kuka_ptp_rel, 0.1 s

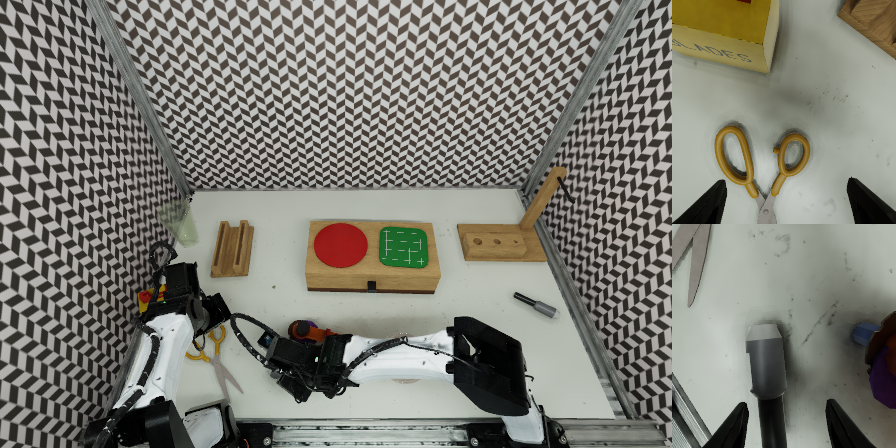R joints 77 118 84 -30 10 16, 132 162 50, 25 37 -89, 86 -51 3, 55. L joints 15 64 39 -42 -5 -20, 231 382 85, 32 18 -93, 58 -81 5, 87. Camera -119 57 879, 63 1 -77, 0 -100 -2

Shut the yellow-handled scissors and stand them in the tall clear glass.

R: PTP_REL {A1 0.04, A2 0.05, A3 0.14, A4 -0.25, A5 -0.07, A6 -0.01}
L: PTP_REL {A1 0.96, A2 0.62, A3 -0.51, A4 -0.48, A5 0.38, A6 0.21}
L: GRIP(85.9)
